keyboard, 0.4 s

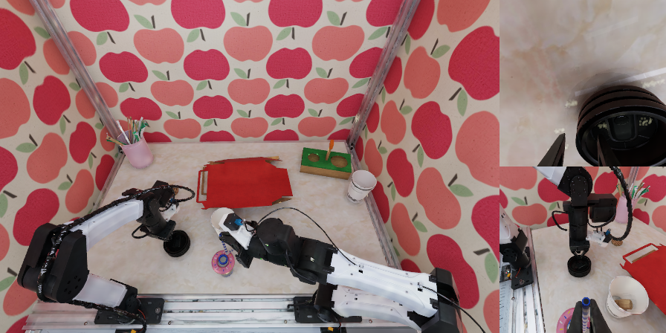R -81 613 272, -86 35 38, 40 -1 92, 6. L -317 810 359, 1 100 0, 95 -1 -31, 29. Camera 861, -1 76 65, 100 2 0

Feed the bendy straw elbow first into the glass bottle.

R> r16 x6
